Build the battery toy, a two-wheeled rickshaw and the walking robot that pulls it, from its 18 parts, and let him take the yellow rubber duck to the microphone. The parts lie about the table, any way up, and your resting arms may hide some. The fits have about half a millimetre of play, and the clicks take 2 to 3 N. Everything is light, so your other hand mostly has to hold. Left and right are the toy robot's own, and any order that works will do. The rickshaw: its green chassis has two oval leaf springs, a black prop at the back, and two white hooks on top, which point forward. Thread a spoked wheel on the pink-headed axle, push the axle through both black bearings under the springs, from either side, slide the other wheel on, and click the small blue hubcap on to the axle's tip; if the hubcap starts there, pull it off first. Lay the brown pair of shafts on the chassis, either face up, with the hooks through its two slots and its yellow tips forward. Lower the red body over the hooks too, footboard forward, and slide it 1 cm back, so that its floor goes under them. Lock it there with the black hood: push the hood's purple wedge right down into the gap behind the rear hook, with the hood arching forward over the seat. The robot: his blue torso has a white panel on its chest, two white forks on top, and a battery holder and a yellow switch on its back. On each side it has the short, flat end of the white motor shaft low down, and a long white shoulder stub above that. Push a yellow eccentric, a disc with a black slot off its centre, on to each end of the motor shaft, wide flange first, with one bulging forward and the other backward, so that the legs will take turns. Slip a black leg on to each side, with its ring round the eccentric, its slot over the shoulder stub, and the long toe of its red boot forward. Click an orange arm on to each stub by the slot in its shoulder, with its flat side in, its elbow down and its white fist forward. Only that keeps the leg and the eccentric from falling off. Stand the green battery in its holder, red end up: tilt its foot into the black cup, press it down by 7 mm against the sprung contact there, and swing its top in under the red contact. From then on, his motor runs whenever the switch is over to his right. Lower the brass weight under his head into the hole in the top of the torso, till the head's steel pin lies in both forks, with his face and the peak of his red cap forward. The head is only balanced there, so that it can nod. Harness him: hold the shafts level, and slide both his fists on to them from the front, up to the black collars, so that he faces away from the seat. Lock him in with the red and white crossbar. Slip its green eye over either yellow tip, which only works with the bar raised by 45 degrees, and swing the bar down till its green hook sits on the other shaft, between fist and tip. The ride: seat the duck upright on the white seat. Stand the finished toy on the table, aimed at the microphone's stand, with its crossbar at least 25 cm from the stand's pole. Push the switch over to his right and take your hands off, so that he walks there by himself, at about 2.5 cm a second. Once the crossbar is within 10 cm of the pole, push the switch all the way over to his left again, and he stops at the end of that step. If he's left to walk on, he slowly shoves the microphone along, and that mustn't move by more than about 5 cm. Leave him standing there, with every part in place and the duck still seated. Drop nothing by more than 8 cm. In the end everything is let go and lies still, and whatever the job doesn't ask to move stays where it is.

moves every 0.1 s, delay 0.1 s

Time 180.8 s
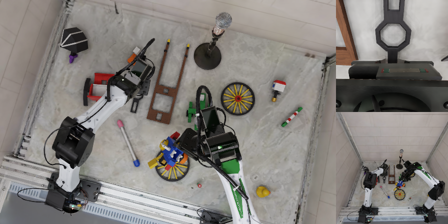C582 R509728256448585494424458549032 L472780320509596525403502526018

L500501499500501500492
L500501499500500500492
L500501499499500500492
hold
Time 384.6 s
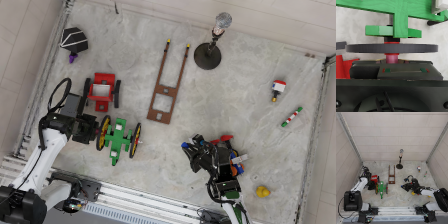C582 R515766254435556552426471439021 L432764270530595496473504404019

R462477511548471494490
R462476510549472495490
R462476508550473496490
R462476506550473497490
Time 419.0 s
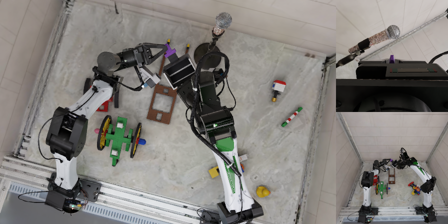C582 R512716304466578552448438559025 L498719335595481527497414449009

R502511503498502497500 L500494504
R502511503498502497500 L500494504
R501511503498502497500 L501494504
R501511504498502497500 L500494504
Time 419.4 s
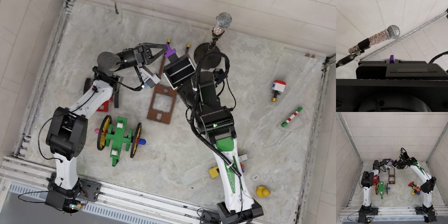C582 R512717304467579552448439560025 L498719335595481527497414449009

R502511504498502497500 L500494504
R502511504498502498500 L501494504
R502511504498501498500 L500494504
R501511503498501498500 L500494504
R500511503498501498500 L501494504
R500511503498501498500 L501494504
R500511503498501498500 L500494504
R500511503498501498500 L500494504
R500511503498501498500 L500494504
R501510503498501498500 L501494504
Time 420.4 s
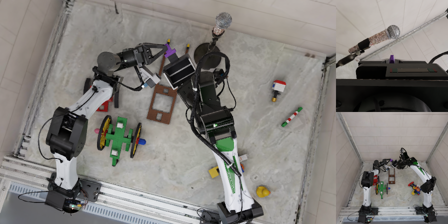C582 R512717304467579552449439560025 L498719335595481527497414449009

R502509503 L500494504
R501506502 L500494504
R501502501 L500494504
L500494504
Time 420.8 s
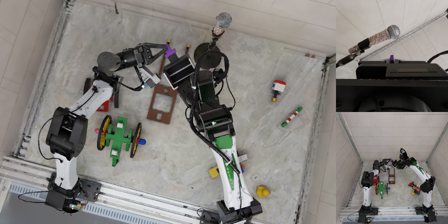C582 R513719305468580551448440561025 L498719335595481527497414449009

L500494504
L500494504
L500494504
L500495504
L500497503
L500499502
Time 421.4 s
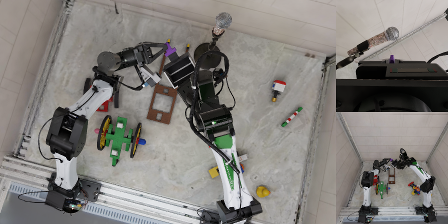C582 R513719305469580551448441562025 L498717336594480527497414448009

hold
hold
R500498500
R500498500
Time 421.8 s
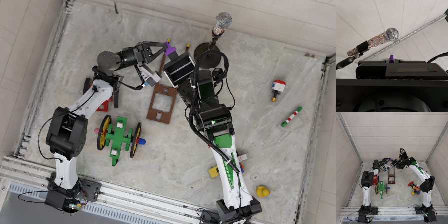C582 R513720305469581551448441562025 L498717336594480528497414449009

R497502504
R495505507
R495506508500500499500
R495507508
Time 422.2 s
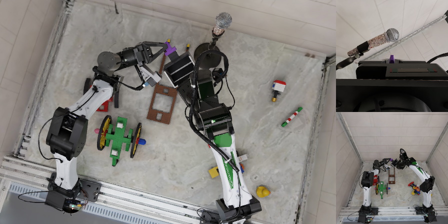C582 R513721306470581550448442562025 L498717336594480528497414449009

R494505507
R495502503
R494501504
R494501505
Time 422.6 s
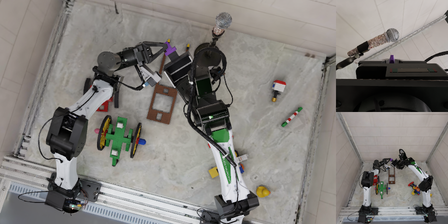C582 R512724308471582549448443563025 L498717336594480528497414449009

R493502506
R492504507
R493501506
R494499505
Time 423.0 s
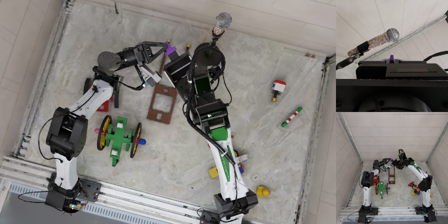C582 R512725308471582549448443564025 L498717336594480529497414449009

R495496503503500501500
R495496503503500501500
R495496502
R495497501
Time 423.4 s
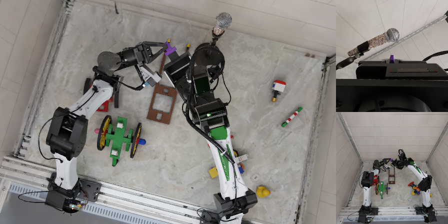C582 R512726309471582550448443563025 L498717336594480529497414449009

R495497501
R496498501
R496498501
R496498501
R496498500
R496498500
R496498500
R496498500
R496498500
R496499500
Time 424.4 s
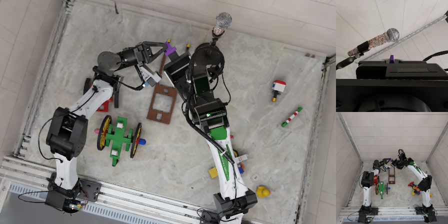C582 R511725310471581550448442563025 L498717336594480529497414449009

R497499500
R498499500
R498499500
R498499499
R498499499
R498499499
R498499499
R498499499
R498499499
R498499500
R498498500500499500500
R498498500
R498498500
R498500500
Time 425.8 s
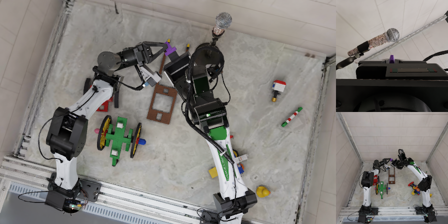C582 R511725310471581551448442562025 L498717336594480529497414449009

R498501499
R498501499
R498500499
R498500499
R498500499
R498500499
R498500499
R498501499
R498501499
R498501499
R498501499
R498501499
R498501500
R498501500
R498501499
R498500499
R498500499
hold
hold
R498500499
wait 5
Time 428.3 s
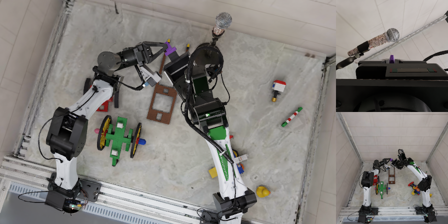C582 R510725310470581551448442562025 L498717336594480529497414449009

R500500500500499500476
R500500500500499500476
R500499500500499500491
hold
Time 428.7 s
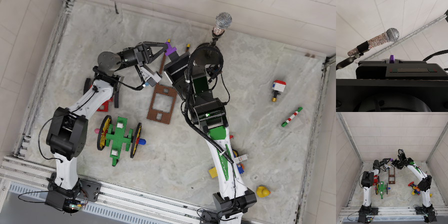C582 R511725310471581550447442563004 L499717336594480528497414449009

hold
hold
hold
hold
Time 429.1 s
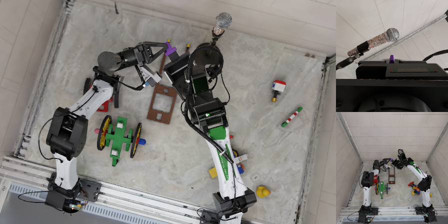C582 R511725310471581550447443563004 L499717336594480528497414449009

hold
hold
L500500500499500500514
hold
hold
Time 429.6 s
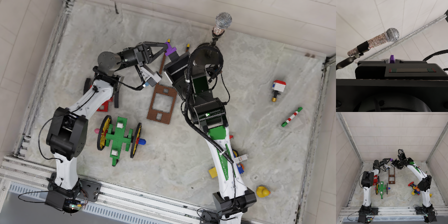C582 R510725310471582550447443562004 L499717336594480528497414449016

L500500500500500500489
L500500500500500500489
L500500500500500500493
hold
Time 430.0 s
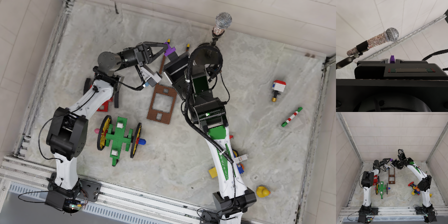C582 R510725310470582550446443562004 L499717336594480528497414449011

hold
hold
L500501500500500501510
L500501500500500501510
L500501500500500500506
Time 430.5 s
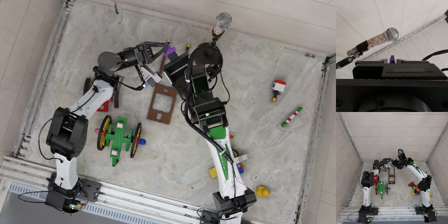C582 R510725310470582550446443562004 L499717336594480528497414450017

hold
hold
hold
L492501498
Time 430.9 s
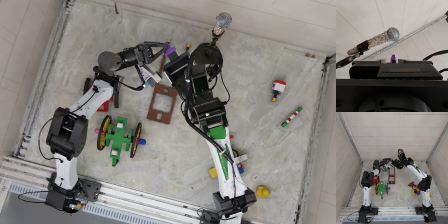C582 R510725310470581550447442562004 L499717336594480528497413450020

L485503497502500500500
L476506493
L468506491
R503492484502497494498 L467504492
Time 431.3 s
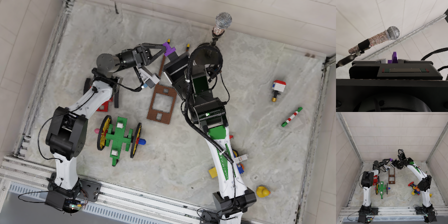C582 R510725309470582549447443562004 L496719335594480528496414449020

R506485468504495488498 L469502493
R511476443505490479498 L481495492
R513464426508486472498 L492488489503502500500
R516459418510484468498 L497484489504502500500
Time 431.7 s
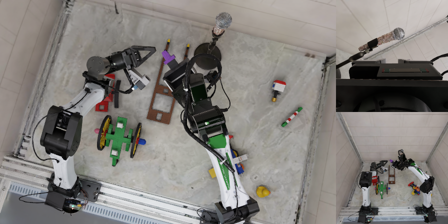C582 R511722300476583550438447558003 L488724335594482530498412452020

R521464416509484464498 L498485490504502500500
R525474417508484461498 L498489491503502500500
R528482419506485459498 L498493493
R527502425506485457498 L498493493
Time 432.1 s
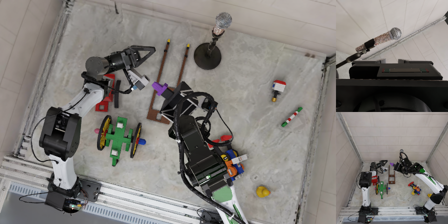C582 R511706274488580559416460538003 L488722335594481529498413451020

R525515432507486457498 L498493493
R519544448509487457498 L498493493
R513562463512487458498 L498493493
R507573476516488460498 L498493493
